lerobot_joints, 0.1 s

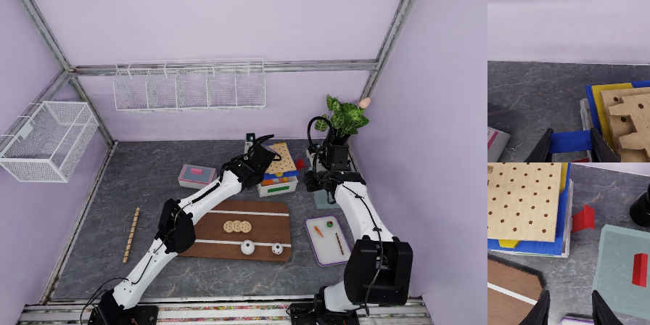R joints -4 85 67 -34 -12 -15, 399 -303 163, 62 16 -77, 24 -97 -1, 41. L joints -48 151 147 -38 -44 -30, 522 -88 141, 87 8 -49, 7 -100 -4, 35. Camera -118 -63 881, 64 -1 -77, -2 -100 -1
{"right_j1.pos": -4.3, "right_j2.pos": 85.0, "right_j3.pos": 67.4, "right_j4.pos": -34.1, "right_j5.pos": -11.8, "right_j6.pos": -14.8, "right_grip.pos": 45, "left_j1.pos": -47.7, "left_j2.pos": 151.4, "left_j3.pos": 146.8, "left_j4.pos": -38.1, "left_j5.pos": -44.2, "left_j6.pos": -30.0, "left_grip.pos": 38}

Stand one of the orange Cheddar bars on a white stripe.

{"right_j1.pos": -4.3, "right_j2.pos": 85.0, "right_j3.pos": 67.4, "right_j4.pos": -34.1, "right_j5.pos": -11.8, "right_j6.pos": -14.8, "right_grip.pos": 45, "left_j1.pos": -47.9, "left_j2.pos": 146.0, "left_j3.pos": 145.2, "left_j4.pos": -41.6, "left_j5.pos": -44.9, "left_j6.pos": -30.6, "left_grip.pos": 0}
